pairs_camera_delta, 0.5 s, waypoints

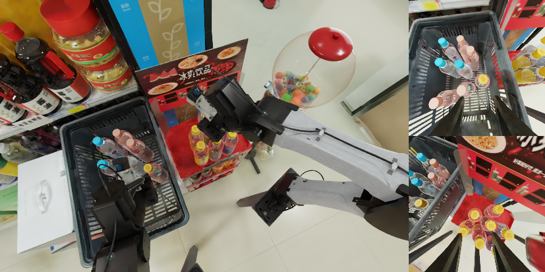R 3 -44 578, -47 -4 88, 60 -75 29, 50. L -191 126 548, -21 -36 91, 95 -28 11, 51. Camera 830, 0 -36 -93

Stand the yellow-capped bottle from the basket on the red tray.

R: position x=+79 y=-13 z=-15 rotation rx=-0.6 ry=-0.9 rz=-3.5 grip=+1 | L: position x=+6 y=-3 z=+51 rotation rx=-1.2 ry=+0.6 rz=+0.4 grip=-1
